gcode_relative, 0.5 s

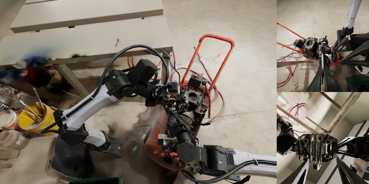R 141 -49 755, 89 42 -17, -12 59 80, 65. L 194 -6 791, 10 -72 -69, -99 -6 -8, 4. Camera -86 8 1343, 47 18 -87, 20 -98 -9

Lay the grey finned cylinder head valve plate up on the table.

T1 G91 G1 X-28.9 Y28.5 Z-58.7 A8.3 B21.2 C-2.9 S62.0
T2 G91 G1 X32.9 Y17.3 Z21.9 A7.4 B-12.9 C6.8 S0.0
